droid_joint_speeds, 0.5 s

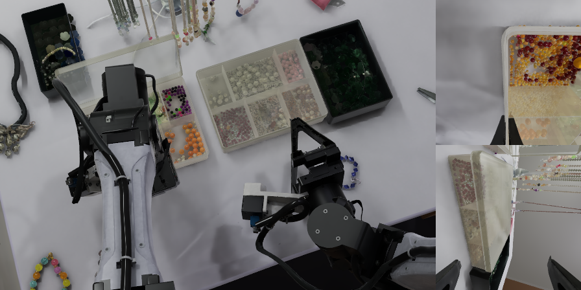R joints 36 87 9 54 45 -73, 308 -152 74, 94 -18 -28, 28 -4 96, 91. L joints -23 126 101 -63 6 -101, 387 45 34, -2 -10 -99, 98 -20 0, 2. Camera 163 70 1007, 21 -12 -97, -51 -86 0

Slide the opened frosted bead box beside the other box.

[0.00, 0.14, 0.05, 0.10, 0.01, 0.00, 0.01, -0.01, 0.04, 0.06, -0.02, 0.00, -0.01, 1.00]
